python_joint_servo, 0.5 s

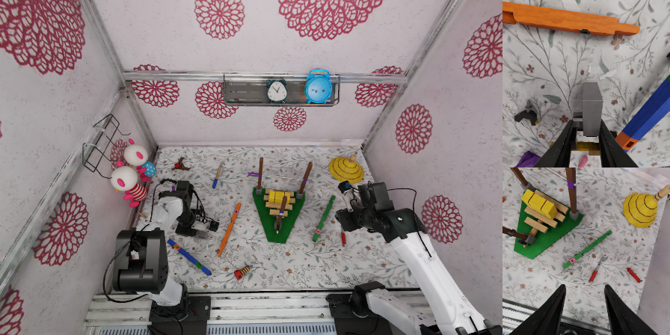R joints 11 61 62 -61 1 -10, 248 -259 207, 51 7 -86, 34 -93 12, 53. L joints -1 93 57 -56 5 100, 261 287 52, -1 -9 -100, -98 22 0, 35. Camera -93 83 909, 62 -3 -79, -2 -100 2
right.servo_j([0.191, 1.059, 1.078, -1.066, 0.009, -0.178])
right.gripper.move(0.053)
left.servo_j([-0.019, 1.615, 0.991, -0.972, 0.089, 1.748])
left.gripper.move(0.035)

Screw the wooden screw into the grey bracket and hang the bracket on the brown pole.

right.servo_j([0.517, 1.024, 1.042, -0.972, 0.144, -0.784])
right.gripper.move(0.054)
left.servo_j([-0.282, 1.634, 1.204, -1.010, 0.544, 1.228])
left.gripper.move(0.000)
